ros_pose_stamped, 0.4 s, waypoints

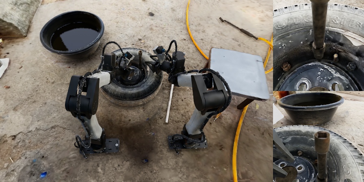R 429 -56 181, 63 76 -18, 77 -64 -1, 48. L 422 51 119, 54 -66 -52, -77 -64 1, 33. Camera -181 39 879, 50 -2 -86, -5 -100 -1
right_pose: {position: {x: 0.4291, y: -0.0562, z: 0.1813}, orientation: {x: -0.696, y: -0.323, z: -0.579, w: 0.276}}
right_gripper: {position: 0.0481}
left_pose: {position: {x: 0.4215, y: 0.0508, z: 0.1187}, orientation: {x: 0.790, y: -0.368, z: 0.442, w: 0.213}}
left_gripper: {position: 0.0327}

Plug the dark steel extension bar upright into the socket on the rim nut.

finished: true
